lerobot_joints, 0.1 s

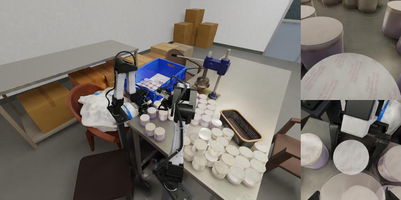R joints 42 118 95 -56 -44 -73, 240 76 123, -37 61 -70, 87 50 -2, 66. L joints -3 104 11 38 68 52, 201 133 19, 17 -94 -31, -98 -18 2, 77. Camera -232 -451 732, 46 63 -62, 81 -59 0
{"right_j1.pos": 42.4, "right_j2.pos": 118.4, "right_j3.pos": 94.9, "right_j4.pos": -55.7, "right_j5.pos": -43.9, "right_j6.pos": -72.7, "right_grip.pos": 72, "left_j1.pos": -2.9, "left_j2.pos": 104.3, "left_j3.pos": 10.6, "left_j4.pos": 38.2, "left_j5.pos": 68.2, "left_j6.pos": 51.9, "left_grip.pos": 84}

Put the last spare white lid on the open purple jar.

{"right_j1.pos": 43.3, "right_j2.pos": 118.8, "right_j3.pos": 94.0, "right_j4.pos": -53.8, "right_j5.pos": -43.7, "right_j6.pos": -71.4, "right_grip.pos": 67, "left_j1.pos": -2.9, "left_j2.pos": 104.5, "left_j3.pos": 10.7, "left_j4.pos": 38.2, "left_j5.pos": 68.3, "left_j6.pos": 51.9, "left_grip.pos": 63}
